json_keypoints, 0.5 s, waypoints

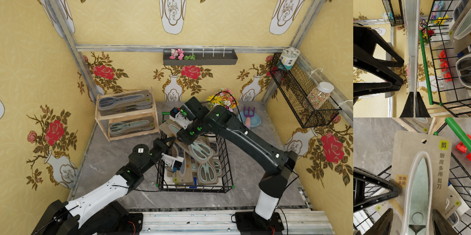R 287 25 266, 32 38 -87, 77 -64 1, 53. L 280 71 241, 72 -68 -9, -2 11 -99, 3. Camera -127 57 884, 64 0 -77, -1 -100 0
{"right": {"points": [248.0, -20.7, 370.3, 258.7, 48.3, 266.0, 315.1, 1.5, 266.6]}, "left": {"points": [193.1, 152.6, 252.1, 279.7, 71.8, 229.8, 280.2, 69.3, 252.4]}}

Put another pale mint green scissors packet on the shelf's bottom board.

{"right": {"points": [238.0, -43.0, 415.2, 258.4, 31.2, 315.9, 311.3, -21.0, 315.6]}, "left": {"points": [187.7, 172.1, 254.3, 280.0, 96.9, 236.2, 281.4, 96.4, 256.2]}}
